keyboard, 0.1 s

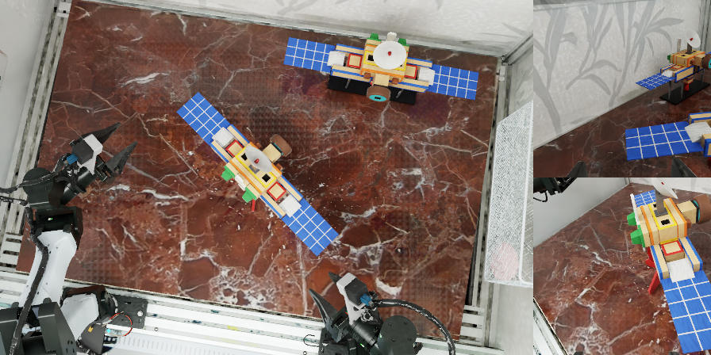R 108 1099 -16, -65 35 68, 76 25 60, 47. L -289 1113 280, 74 1 67, 67 6 -74, 46. Camera 1361, 0 98 17, 100 0 0

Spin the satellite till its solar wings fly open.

-
